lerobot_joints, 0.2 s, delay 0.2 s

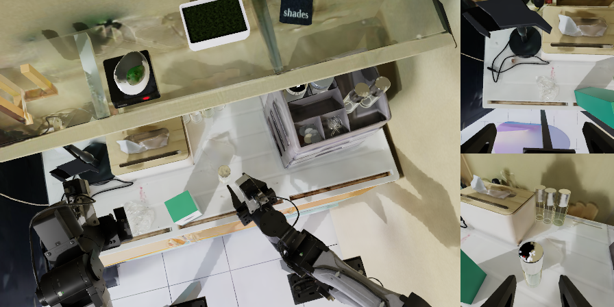R joints 38 60 24 16 15 4, 295 -39 122, 86 36 -35, 39 -92 1, 45. L joints 13 77 98 -85 5 10, 271 268 260, 45 2 -89, 3 -100 0, 92. Camera 161 15 1096, 21 -5 -98, -24 -97 0
{"right_j1.pos": 37.5, "right_j2.pos": 60.5, "right_j3.pos": 24.1, "right_j4.pos": 15.8, "right_j5.pos": 14.6, "right_j6.pos": 3.9, "right_grip.pos": 49, "left_j1.pos": 12.7, "left_j2.pos": 76.6, "left_j3.pos": 98.0, "left_j4.pos": -84.7, "left_j5.pos": 5.5, "left_j6.pos": 9.9, "left_grip.pos": 100}

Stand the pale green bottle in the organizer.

{"right_j1.pos": 39.8, "right_j2.pos": 65.7, "right_j3.pos": 24.4, "right_j4.pos": 21.3, "right_j5.pos": 18.2, "right_j6.pos": 5.5, "right_grip.pos": 51, "left_j1.pos": 12.7, "left_j2.pos": 76.6, "left_j3.pos": 98.0, "left_j4.pos": -84.7, "left_j5.pos": 5.5, "left_j6.pos": 9.9, "left_grip.pos": 100}
